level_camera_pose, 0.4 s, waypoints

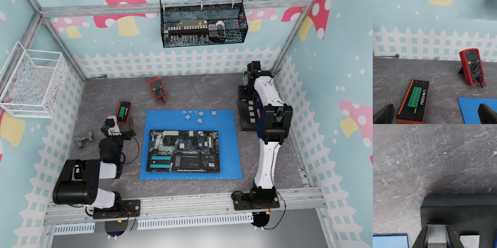R 314 887 631, 0 97 25, 100 1 -2, 22. L -299 810 448, 1 5 100, 100 -8 -1, 94. Camera 948, 0 88 47, 100 0 0
R578722408500597525600501498022 L425702362501505600600492499094

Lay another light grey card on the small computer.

R579722407500597524600500498000
